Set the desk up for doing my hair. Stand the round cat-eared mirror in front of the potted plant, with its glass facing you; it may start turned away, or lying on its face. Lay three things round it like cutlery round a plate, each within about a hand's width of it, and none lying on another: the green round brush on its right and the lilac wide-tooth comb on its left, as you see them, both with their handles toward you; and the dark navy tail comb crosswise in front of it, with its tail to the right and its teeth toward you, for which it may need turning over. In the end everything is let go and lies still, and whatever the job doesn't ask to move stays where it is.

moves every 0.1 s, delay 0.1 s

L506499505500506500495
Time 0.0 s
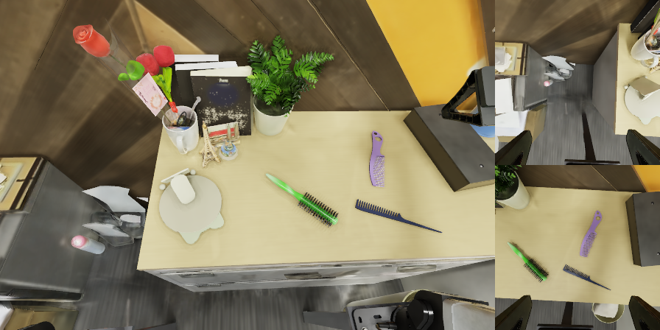C558 R583561314497589545600499509092 L405560302494589546599501510092

L513498510501512500495
L522497517502520500491
L529493522504525500493
L533491525505528500491
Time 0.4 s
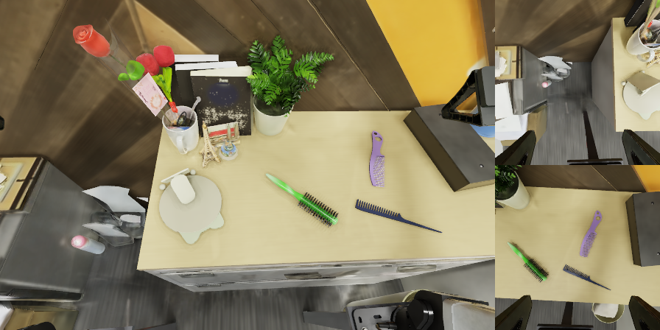C558 R583561314497589545600499509092 L408562304499590544600501500083

L536489526506529500494
L538491526507529500492
L539492526507529500494
L541495524507529500491
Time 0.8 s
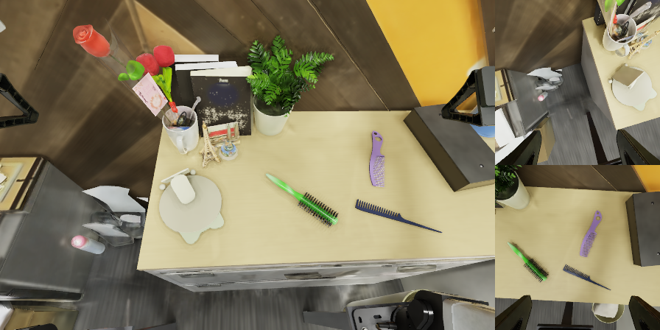C558 R583561314497589545600499509092 L418563311511590542596501472073

L543496524507529500494
L545498522506528499492
L545500521506527499494
L534497516506521499500
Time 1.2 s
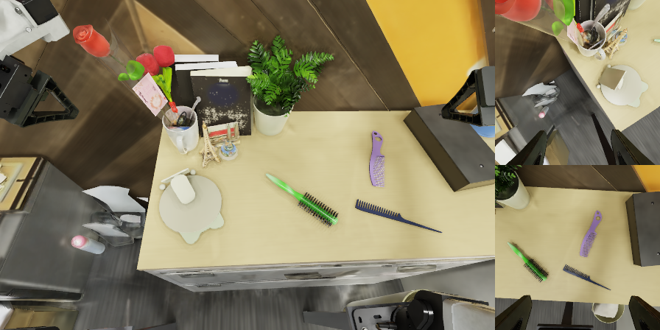C558 R583561314497589545600499509092 L431566317522590539585502447062

L535498513506520499494
L538499514506521499494
L536499512506519499500
L538502511505519499494
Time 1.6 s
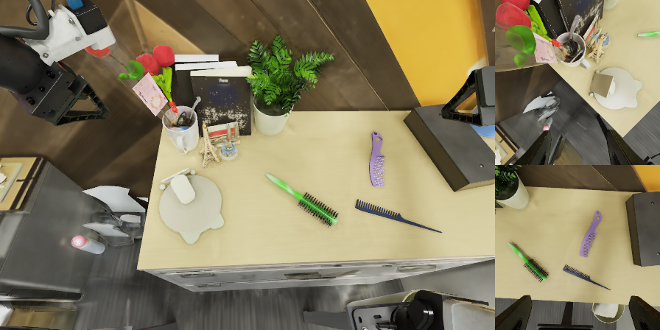C558 R583561314497589545600499509092 L441570321529589534572503431055

L540503510505520499494
L540505508504519499500
L540508507503519499493
L542509506503519499493
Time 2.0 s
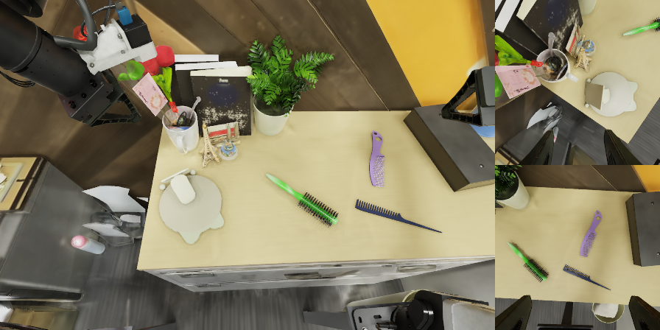C558 R583561314497589545600499509092 L452574323534589530558505419048

L541509504503519499500
L542511503503520499494
L543512502503520499494
L541512502503519498500
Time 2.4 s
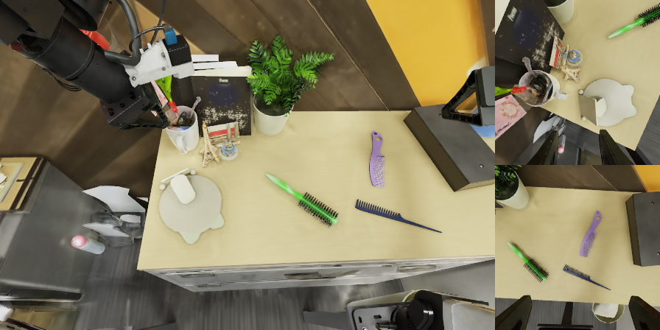C558 R583561314497589545600499509092 L464579324537590523542506410039

L542513501502519498500
L542513500502520498500
L541512499502519498500
L542510500504520497500
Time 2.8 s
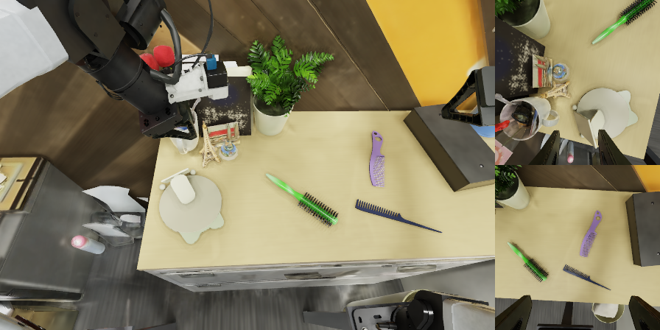C558 R583561314497589545600499509092 L475587323539591515524505403038

L544508501505521496500
L541506501505520496500
L542508500504520496500
L543510501504521496500
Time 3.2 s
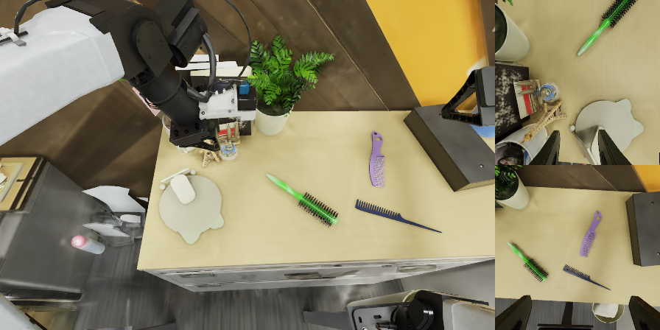C558 R583561314497589545600499509092 L486594322540591508506506400038

L541508501504519495500
L541511499504520495500
L542512499504521494500
L540510499504520494500
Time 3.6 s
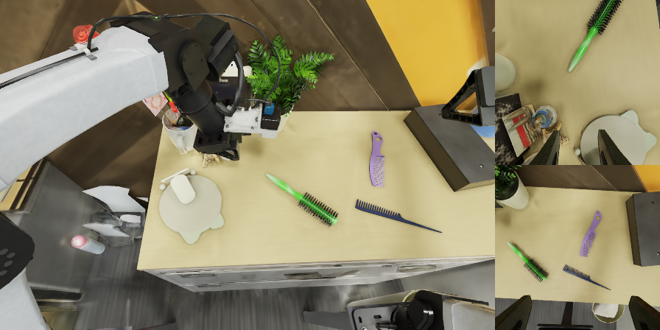C558 R583561314497589545600499509092 L497601321541591501487507401038

L540514498503520494500
L541515498503521493500
L539513498503520493500
L538515497503520493500
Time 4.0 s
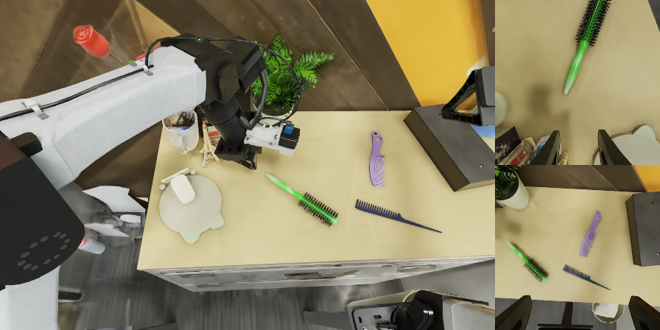C558 R583561314497589545600499509092 L507609320541591493469507405038

L536514498503519492500
L534513498503518492500
L528508498503515493500
L525505498503513493500
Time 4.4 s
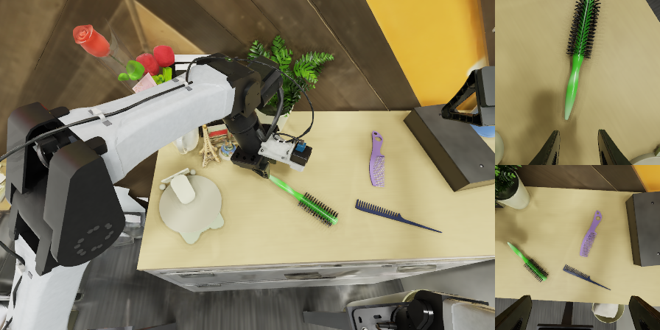C558 R583561314497589545600499509092 L514617319541590487454508412038

L523502499502511493500
L521503500502510493500
L519503499501509494500
L518502498501508494500
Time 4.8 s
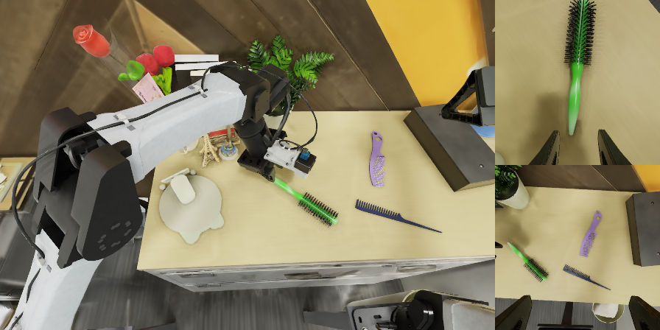C558 R583561314497589545600499509092 L518620319542589484446511416038

L518500498501507494500
L518500497501507494500
L518500498501507494500
L516500499500506494500
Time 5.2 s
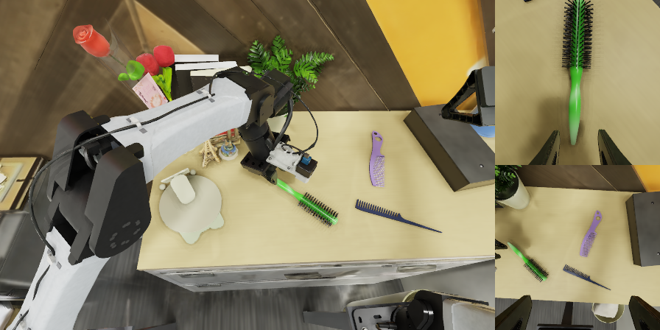C558 R583561314497589545600499509092 L520623318542589483442511419038

L514497499500505494500
L512495499500504495500
L512494499500503495500
L511494499500503495500
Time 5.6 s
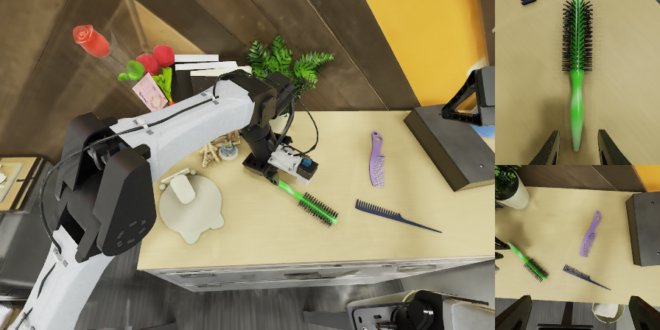C558 R583561314497589545600499509092 L521623319543589482440513421038

L510495498500502496500
L509496497500502497500
L507497498
L504498500
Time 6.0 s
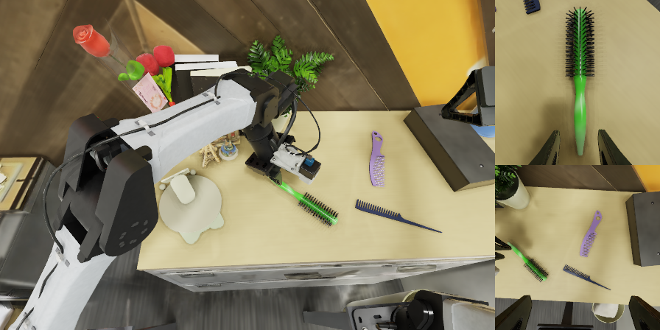C558 R583561314497589545600499509092 L523622318545588481439514422038

hold
hold
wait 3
L506510496
L511519492
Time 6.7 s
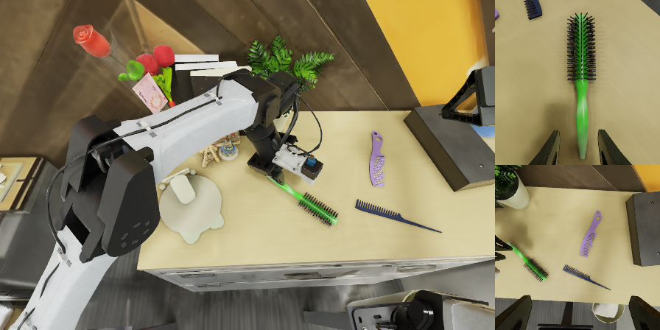C558 R583561314497589545600499509092 L524622318546587481439516422038

L511523488
L506528484496499503500
L503527487496498504500
L501526490496497504500
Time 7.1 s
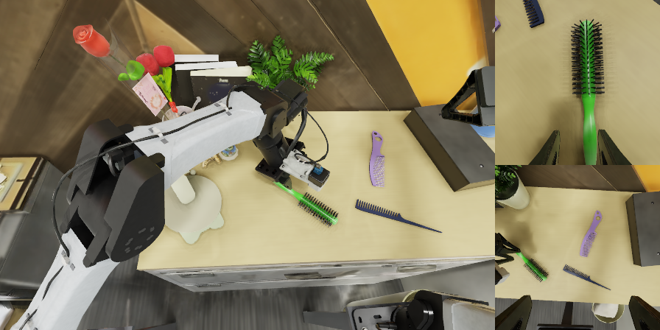C558 R583561314497589545600499509092 L529626317548586483438519424038

L501524491496498504500
L500522491497498504500
L499518492497498503500
L498516493498498503500
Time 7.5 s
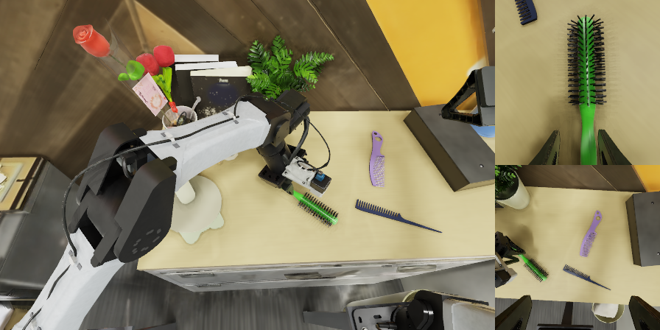C558 R583561314497589545600499509092 L531630315548586482438518423038

L498516493498498503500
L498518492497498503500
L498519492497498504500
L497517492497499504500
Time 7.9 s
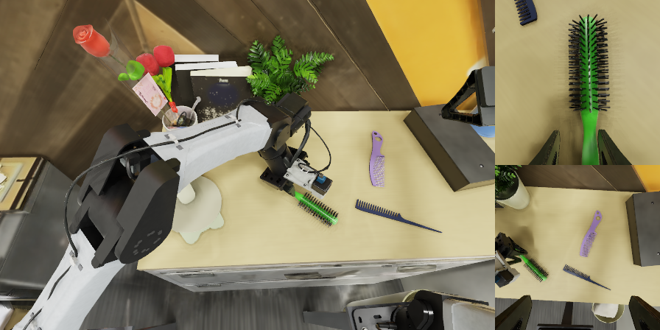C558 R583561314497589545600499509092 L532632315548586483439519423038

L496514493497499504500
L495511495498498503500
L496508495499498503500
L496508495498498503500
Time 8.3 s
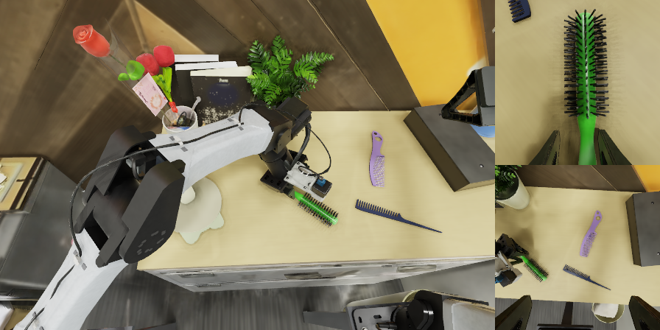C558 R583561314497589545600499509092 L532634315548586482439517423038

L495507495498499503500
L496505496
L497504497
L498502498
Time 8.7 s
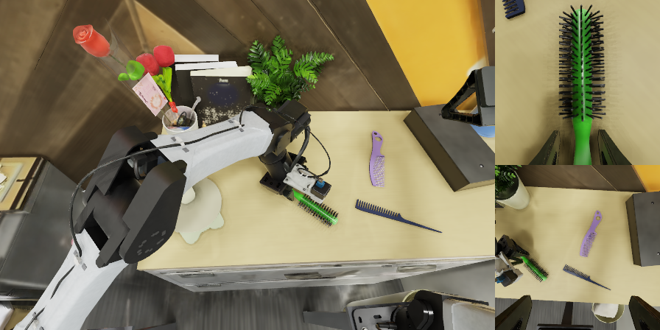C558 R583561314497589545600499509092 L532635314547586481439516422038

L498502498
L498502499
L498502499
L498502499
L498502499
L498502499
L498502499
L499502499
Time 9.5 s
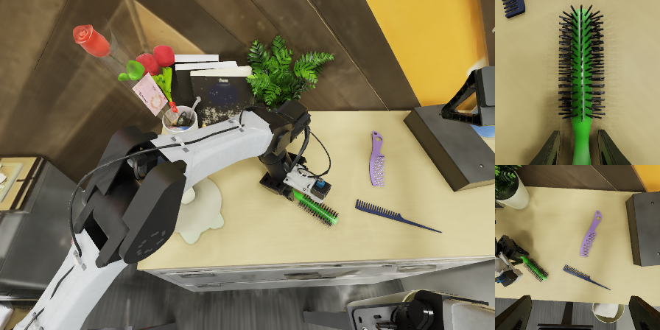C558 R583561314497589545600499509092 L532635314546586481439515422038

L499502500
L499502500
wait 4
L499502500501500501463
L499502500501500501463
L501500503501500500488
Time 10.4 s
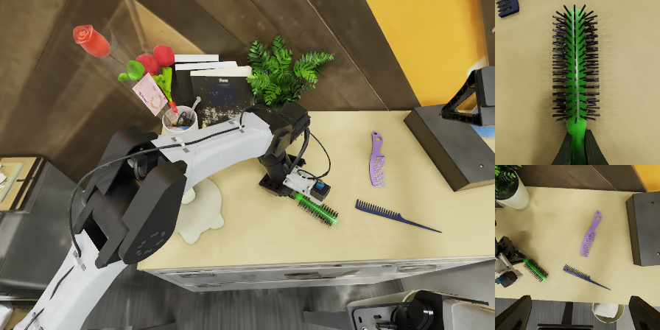C558 R583561314497589545600499509092 L531636312545587480439513422010

L501499504501499499494
L501499504501499499494
L501499503501499499494
L501499503
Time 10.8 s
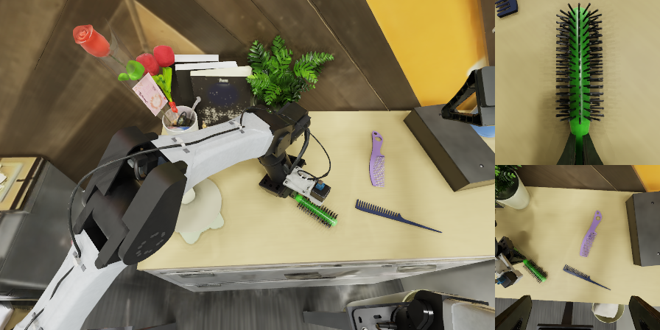C558 R583561314497589545600499509092 L531636312545587480439514422007

L501499503
L500499503
L500499502
L500499502
hold
